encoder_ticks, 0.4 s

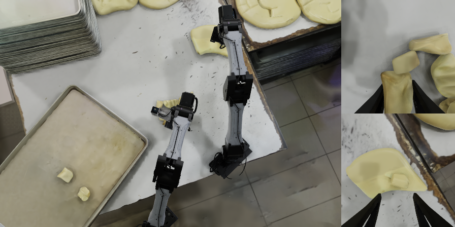R joints -39 137 132 -72 6 21, 393 -567 101, 11 -21 -97, -87 -49 1, 67. L joints -58 140 117 -66 -18 -85, 297 -144 18, 27 15 -95, 46 -89 -1, 48. Camera 96 46 1459, 15 -15 -98, -68 -73 0
1610,3611,3552,1230,2112,2284,67,1393,3635,3378,1292,1845,1079,48

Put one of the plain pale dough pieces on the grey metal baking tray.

1610,3611,3552,1230,2112,2284,68,1393,3626,3486,1169,1845,1079,47
